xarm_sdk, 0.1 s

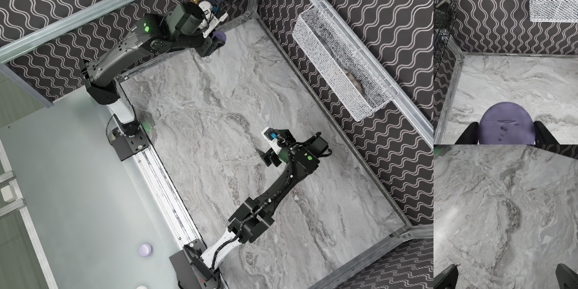R 414 -46 173, -13 81 -57, 96 25 14, 89. L 388 271 409, 79 7 -61, 7 -100 -2, 49. Camera 84 -261 1238, 15 26 -95, 87 -50 0
right.set_servo_cartesian([414.4, -45.6, 173.1, 166.2, -53.9, 115.8])
right.set_gripper_position(840)
left.set_servo_cartesian([387.7, 271.1, 409.2, -177.9, -52.1, 2.6])
left.set_gripper_position(463)

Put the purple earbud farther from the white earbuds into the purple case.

right.set_servo_cartesian([414.2, -45.4, 173.3, 166.2, -53.9, 115.8])
right.set_gripper_position(849)
left.set_servo_cartesian([377.0, 322.3, 432.1, -177.6, -53.6, 13.8])
left.set_gripper_position(56)
